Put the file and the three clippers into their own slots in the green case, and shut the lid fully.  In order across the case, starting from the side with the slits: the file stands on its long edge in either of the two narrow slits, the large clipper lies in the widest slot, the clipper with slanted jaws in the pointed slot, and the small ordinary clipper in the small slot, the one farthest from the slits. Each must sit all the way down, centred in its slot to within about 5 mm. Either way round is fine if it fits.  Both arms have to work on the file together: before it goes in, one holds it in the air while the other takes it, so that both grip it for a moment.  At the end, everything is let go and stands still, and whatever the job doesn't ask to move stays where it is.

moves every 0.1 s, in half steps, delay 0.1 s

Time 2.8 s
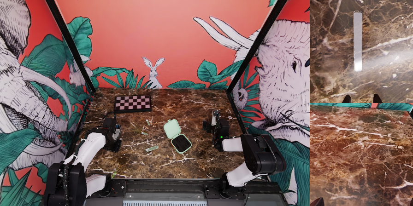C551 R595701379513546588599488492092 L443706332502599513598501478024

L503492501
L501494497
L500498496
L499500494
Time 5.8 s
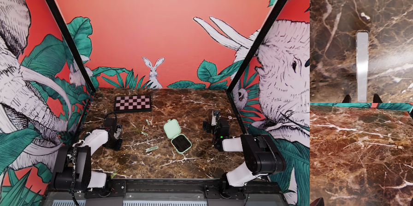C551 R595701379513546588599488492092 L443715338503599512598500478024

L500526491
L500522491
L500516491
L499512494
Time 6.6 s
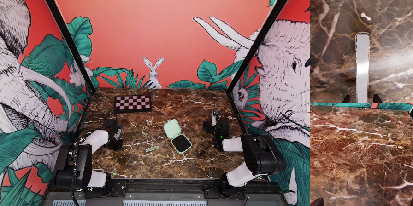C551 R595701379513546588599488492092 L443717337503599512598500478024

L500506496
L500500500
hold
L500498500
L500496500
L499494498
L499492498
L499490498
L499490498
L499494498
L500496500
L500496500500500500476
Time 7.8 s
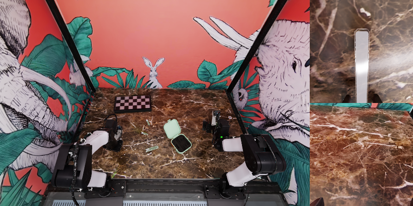C551 R595701379513546588599488492092 L442718337503599512598500478024

L499496498500500500476
L499496498500500500490
L499496498500500500490
L499496498500500500490
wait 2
R478504491496492500460 L499468494
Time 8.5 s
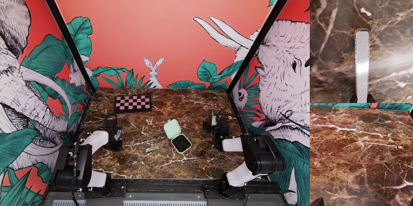C551 R595701379513546588599488492092 L442718337503599512598500478011

R456506481488484499460 L499438489
R453506480488484499460 L500434491
R443496479487480500469 L511434508508508503490
R440492478482476500478 L521444516507514505490
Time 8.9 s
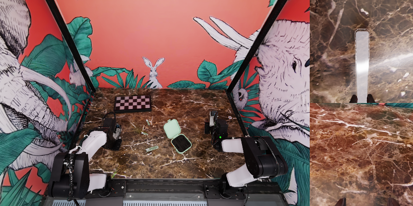C551 R590701377508550586599488498036 L442710336503599515597500478011

R431488476479472499493 L533456522516524510490
R425480483479470499500 L539460530527532516490
R423480484479470497500 L539470530534536519490
R423484479477470498500 L539476535539536521490
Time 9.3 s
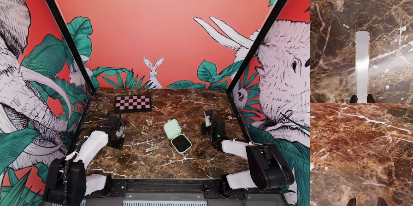C551 R580699375497557582599488511022 L449704338503598521593505465011

R426486476474470497500 L537484535539534521490
R427484473475470499500 L538484537541534520490
R427482473475470499500 L540478543544534519490
R426482471475470499500 L543474544547534520490
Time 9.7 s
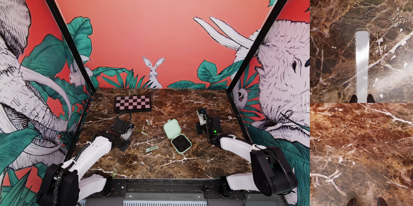C551 R568696372485566573595489529022 L457702340502593537581520445011

R424480472477470498500 L546472545547534520490
R424480472477470498500 L547470546549534519490
R426482471475470499500 L548468548548532517490
R428488470474470497500 L549464547550532516490
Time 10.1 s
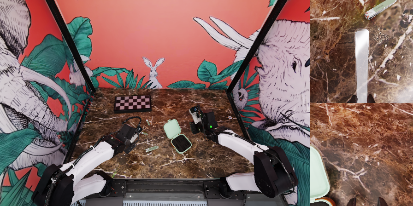C551 R556692369475573564590492543022 L464701342504585552566537435011

R429492468472470498500 L552462548549534514490
R428494466472470498500 L556460547551534513490
R428490466472470498500 L556458547551536513490
R428490466474468497500 L558456543551536513490
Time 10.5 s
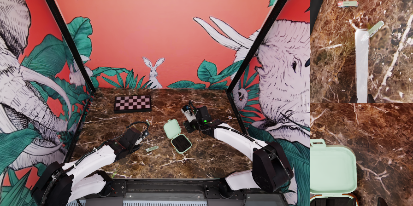C551 R546689367469579553584497554022 L471699345509576564550552431011

R428488466474468497500 L560456542551536513490
R429488463472468498500 L562458541550536512490
R429488463472468498500 L563458539550536512490
R429488463472468498500 L563454539552536511490
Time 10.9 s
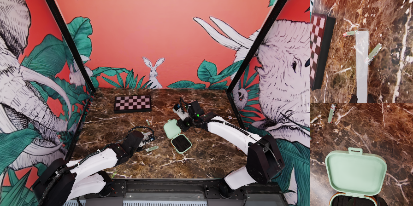C551 R535687364463584540575502566022 L479697348518565574531568433011

R430488460472468498500 L566450537551538509490
R431488458472468498500 L566448535553538508490
R432488460472468498500 L565452533552538506490
R435488462472468498500 L562456528549538505490
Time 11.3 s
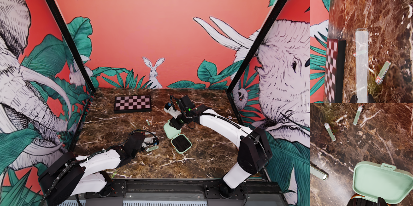C551 R522683362458588524564510576022 L487696352529552581509582444011

R453492467477476498500 L551458522539530499490
R461496465477478498500 L550454520539530497490
R466498465479478497500 L549454519536528496490
R464496471479478499500 L544462519532528498490
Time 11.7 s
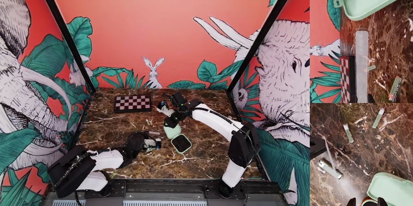C551 R516682360457589513557515581022 L492695354538543582497589454011

R472500474484482499500 L534466515527520496490
R480506472484484499500 L530464512524518495490
R484510472486484498500 L529468510524516495490
R482512476486484498500 L528472511522516496490
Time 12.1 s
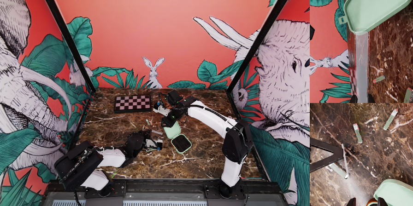C551 R512682359457590506551519584022 L496693355546537581490592463011

R482514476487484500500 L527474509521516497490
R482514476487484500500 L527472509521516497490
R482512476487486500500 L527470509520514495490
R483506479489488501500 L521474507517510494490
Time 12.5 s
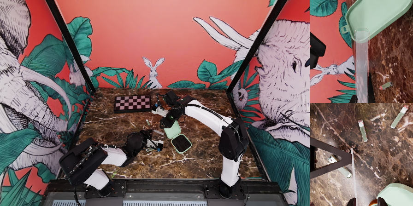C551 R511684358458591500548522585022 L499693356551534579485594469011

R486502480492490502500 L517472507514506491490
R491500482492492502500 L512472507511504490490
R492500484492494502500 L511474508509502491490
R492498484494494501500 L508476507509500491490
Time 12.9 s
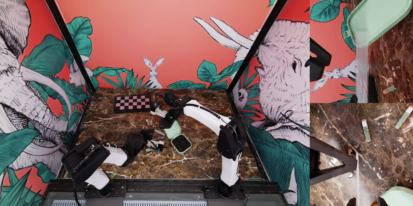C551 R510685357458591498546523586022 L500693356553532578483595472011

R493500486494494501500 L510476506508500489490
R494500487494496501500 L508480507506500490490
R496502491 L507484505505500493490
R497502495 L505488502
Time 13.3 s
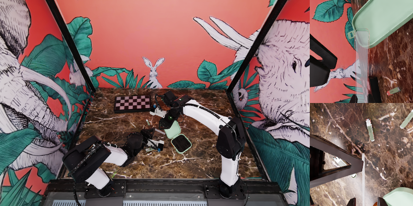C551 R509685356457590495544525586022 L500691357554529579485596475011

L504492503
L503496501
hold
hold
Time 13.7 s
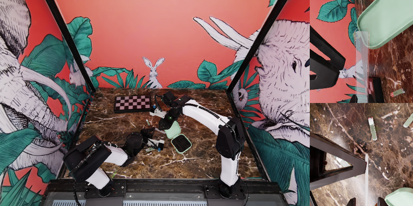C551 R509685355457590494543527586022 L501690357555527579487596477011

hold
R497508499
R496514497
R495520498503500501500
R494526496
R496528495
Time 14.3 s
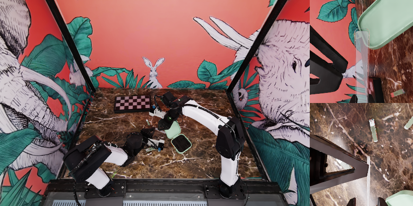C551 R508686355457590494543526587022 L501689357555526580488596476011

R496526497
R497524499
R500520500
R501514502
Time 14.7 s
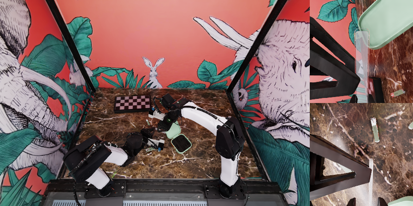C551 R507688354457590494542526587022 L501689357555526580488596476011

R503512501
R504512500
R504512498
R504512498
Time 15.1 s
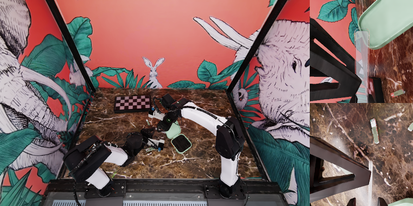C551 R507689354456590494542526587022 L501689357555526580488596476011

R504510498
R503504501
hold
hold
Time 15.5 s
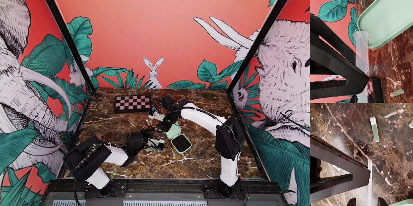C551 R507690354456590494543527586022 L501690357554527579487596476011

hold
R504498505
R508496507502502499500
R508496507
R507496505
R507496505
R507496505
R505496506
R505496506
R504496505
R504496503
R503496501
R501496502
R501496502
R500496500
R500496500
R500496500
R500496500
R500496500
R501496502
R500496500
R500496500
R500496500
R501496502
R501496502
R501496502
R498496501
R498496501
R498494501
R499492503
R497494504
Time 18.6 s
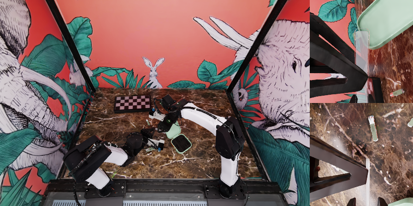C551 R508690354457590494543526586022 L501690357554527579487596476011

R499496503
R498498501
hold
hold
R498500501500500500478
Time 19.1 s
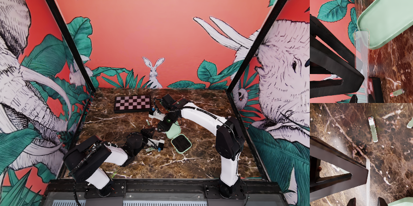C551 R507689354457590495543526586022 L501690357554527579487596476011

R500500500500500500478
R500500500500500500493
hold
hold
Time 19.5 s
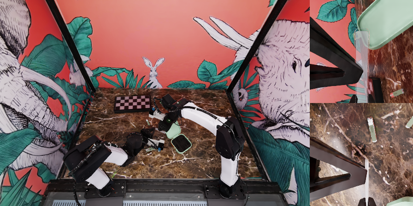C551 R508689355457590495544525586002 L501690357555527579487596476011

hold
L500500500500500500524
L500500500500500500524
L500500500500500500519
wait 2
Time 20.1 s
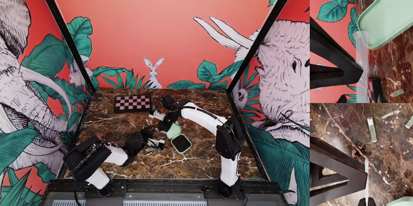C551 R508689355457590495544525586002 L501690357555527579487596476033

hold
L479498479
L458494458
L441492442
R523512491501510493499 L425488460496486491500
R548524484503520488499 L416494487490474485500
R570534471502528481499 L410508508484464481500
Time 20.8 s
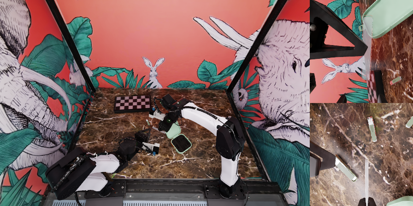C551 R509689354458590495545525586002 L493685351554523581492597478033

R578540469504534476499 L407518514482462480500
R561536484506530480499 L427520510483470484500
R563538483507534477499 L426520511485470483500
R569542482508536476499 L424516512486470480500
